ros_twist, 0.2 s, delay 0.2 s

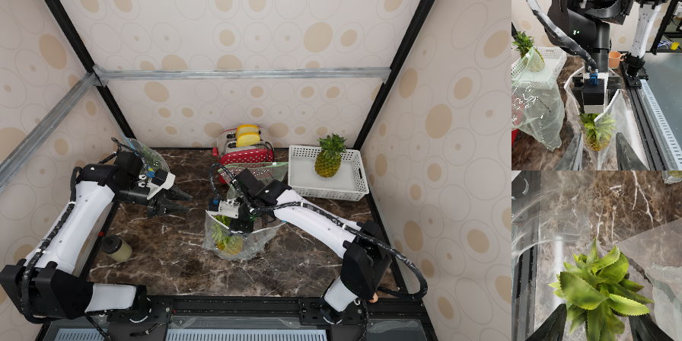R 217 16 194, 1 54 -84, 100 -5 -2, 60. L 217 132 323, -2 -93 -37, -100 3 -1, 32. Camera -121 -71 878, 64 1 -77, 1 -100 -1

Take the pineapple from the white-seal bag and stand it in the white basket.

right_twist: {linear: {x: -0.001, y: 0.002, z: -0.004}, angular: {x: 0.00, y: 0.00, z: 0.00}}
right_gripper: {position: 0.059}
left_twist: {linear: {x: 0.000, y: 0.000, z: 0.000}, angular: {x: 0.00, y: 0.00, z: 0.00}}
left_gripper: {position: 0.034}
